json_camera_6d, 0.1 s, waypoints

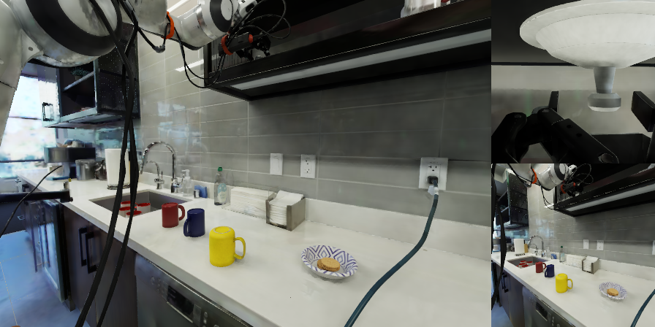R 61 -434 819, 55 29 78, -81 -5 59, 76. Camera 359, 0 -100 -9
{"arm": {"position": [0.061, -0.434, 0.819], "rotation": [-0.212, 0.955, -0.206, -0.807, -0.053, 0.588], "gripper": 0.076}}

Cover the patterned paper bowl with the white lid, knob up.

{"arm": {"position": [0.055, -0.435, 0.828], "rotation": [-0.224, 0.949, -0.222, -0.811, -0.055, 0.582], "gripper": 0.076}}
